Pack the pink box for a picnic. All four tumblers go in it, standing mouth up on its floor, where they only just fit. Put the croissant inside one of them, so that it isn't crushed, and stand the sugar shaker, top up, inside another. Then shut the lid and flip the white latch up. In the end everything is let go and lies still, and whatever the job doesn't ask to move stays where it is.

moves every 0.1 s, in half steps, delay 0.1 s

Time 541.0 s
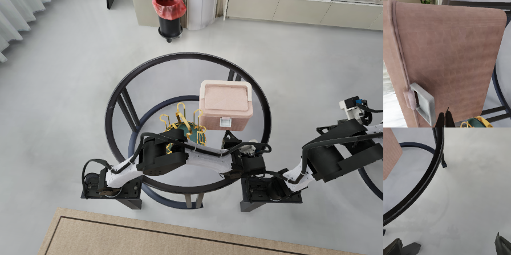C561 R625662344473570566594504533091 L537685350498525597500597475000

R499486504507500498500 L501504498
R497490501
R500496500
hold
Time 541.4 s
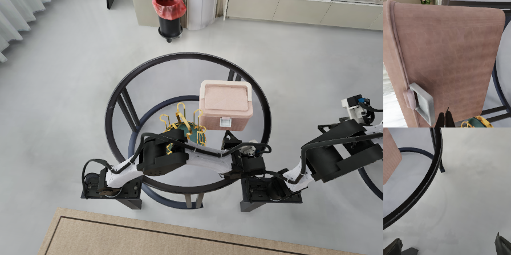C561 R625660345474567569594502533091 L537686350498525597499597475000

hold
hold
L496498522499498497500
L492494544498496495500
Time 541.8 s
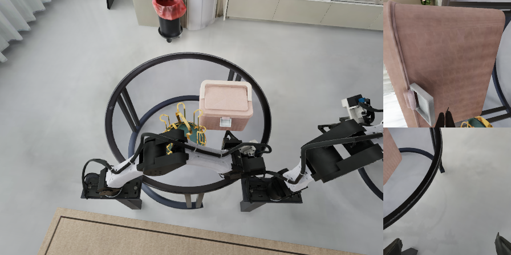C561 R625660345474567569594502533091 L538686350498524597501597476000

L488500555
L482500566496498505500
L493470538497500503500
L503438503497502503500
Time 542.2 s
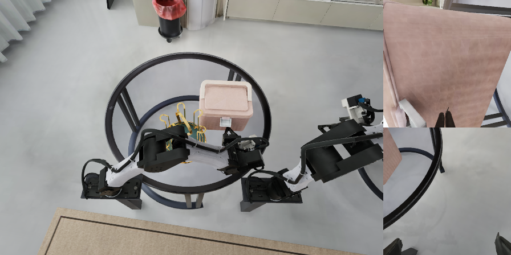C561 R625660345474567569594502533091 L538688357498524597504597476000

L508420484499502496500
L516406480501502481500
L514400480502502477500
L507398486502500477500
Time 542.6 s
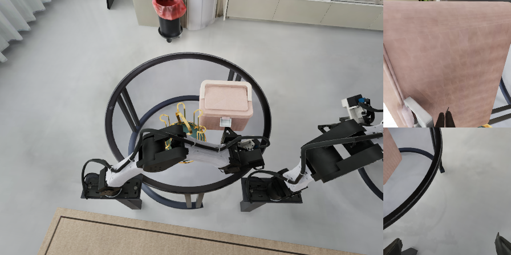C561 R625660345474567569594502533091 L537685354497525597494597474000

L503400503500498477500
L499400519499496478500
L495418532500496483500
L491438537500498487500
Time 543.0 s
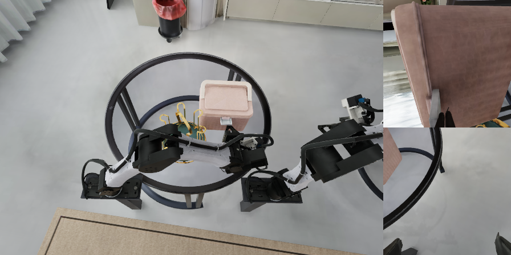C561 R625660345474567569594502533091 L538678354498525597497597475000

L488448545499498491500
L484458545
L490472528497500501500
L494482511499502504500
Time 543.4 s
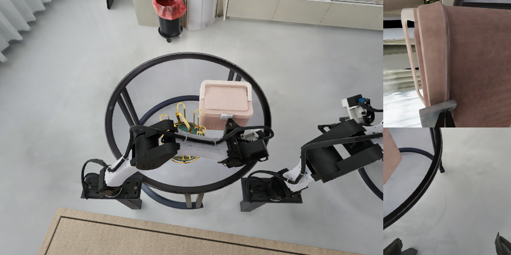C561 R625660345474567569594502533091 L538675358498524597500597476000

L498472489499500497500
L501458473499500491500
L505440451493500472500
L514426426488502451500
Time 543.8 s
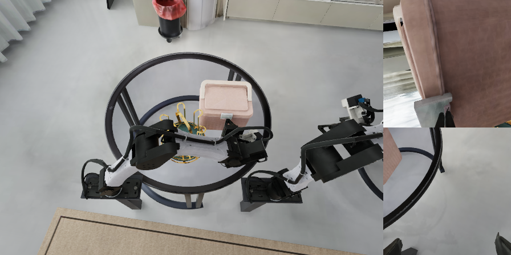C561 R625660345474567569594502533091 L536675357497526597492596474000

L514430414476504432500
L513432413465506415500
L511424410454506404500
L505428404445506405500
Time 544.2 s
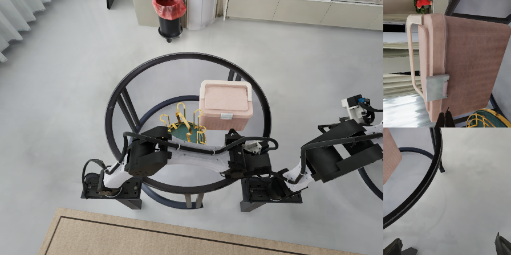C561 R625660345474568569594502533091 L539670342508535593512593464000

L508436396436506406540
L510442391432506407540
L511442389429504410540
L510438386426502411540
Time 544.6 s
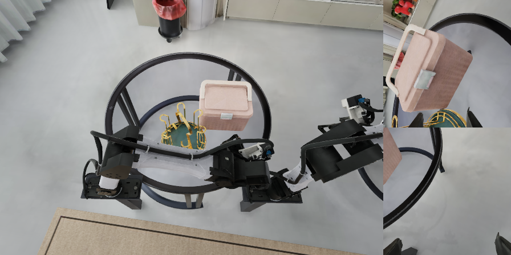C561 R625660345474568569594502533091 L542660324535552578549561438050

L507438392427502420540
L505440400429500427522
L500452423442500443507
L497462444454500458500
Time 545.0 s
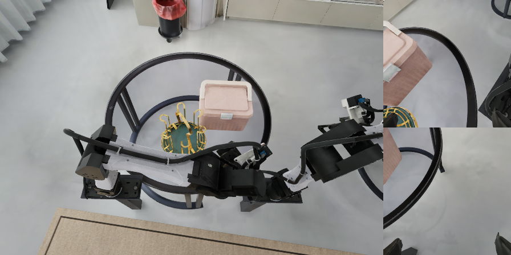C561 R625660345474568569594502533091 L544654309555556562562523425090

L493474468469500474500
L493478485480500484500
L490478492487500489500
L491476495491500490500
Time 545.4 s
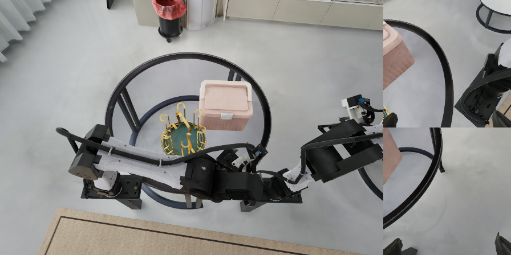C561 R625660345474568569594502533091 L545653304560557555564506424091

L491476497493500491500
L491474497493502491500
L491476497495502492500
L494484498496500494500
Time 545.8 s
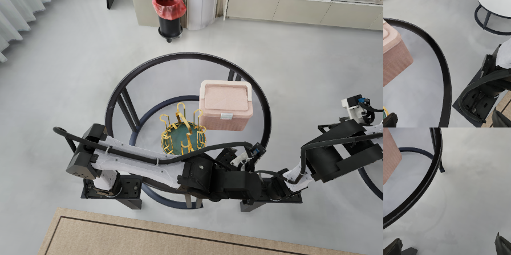C561 R625660345474568569594502533091 L544651304562557554564503423091

L498496499
L501506498
L501506498
L500506500
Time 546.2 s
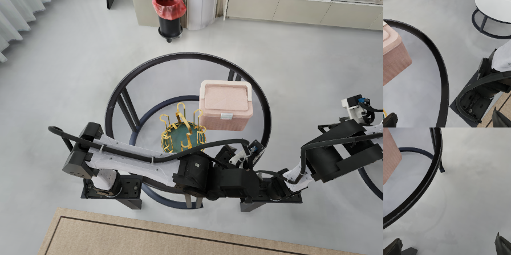C561 R625660345474568569594502533091 L544649304564556553565499424091

L500506500
L500504500
L500506500
L502504501
L502504501
L502504501
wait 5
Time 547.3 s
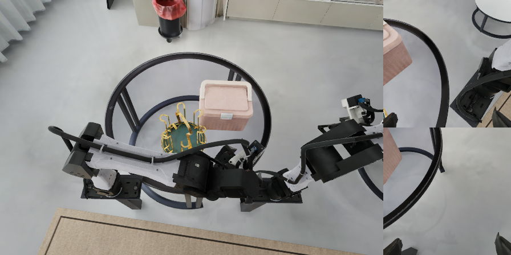C561 R625660345474568569594502533091 L544649304563556553565500424091

hold
hold
hold
hold
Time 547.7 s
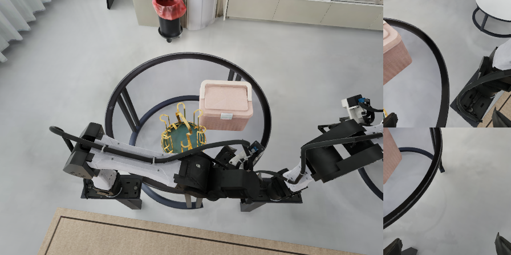C561 R625660345474568569594502533091 L544650304563557553565500424091

hold
hold
hold
hold
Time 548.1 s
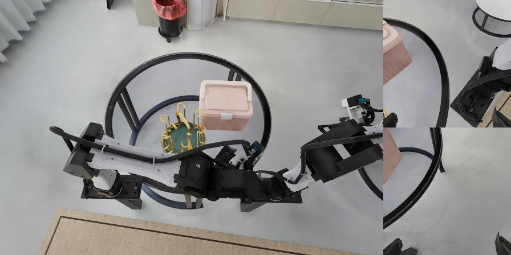C561 R625660345474568569594502533091 L544650304563557553565500424091

done
